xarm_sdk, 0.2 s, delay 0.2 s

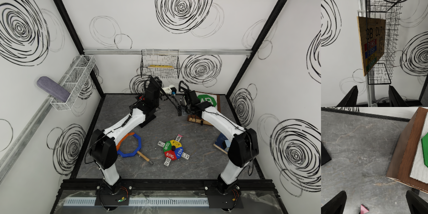R 428 -123 187, 62 8 -78, 16 -99 2, 90. L 488 72 375, 100 -6 -6, -6 3 -100, 49. Camera -137 52 894, 64 -1 -77, 0 -100 1
right.set_servo_cartesian([427.8, -123.4, 187.4, 178.6, -38.5, 9.9])
right.set_gripper_position(811)
left.set_servo_cartesian([488.5, 71.5, 375.3, -93.4, 1.5, -93.6])
left.set_gripper_position(446)

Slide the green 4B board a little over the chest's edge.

right.set_servo_cartesian([456.2, -157.4, 191.3, 178.2, -35.5, 6.1])
right.set_gripper_position(816)
left.set_servo_cartesian([485.0, 68.7, 385.6, -92.2, 0.4, -94.1])
left.set_gripper_position(456)
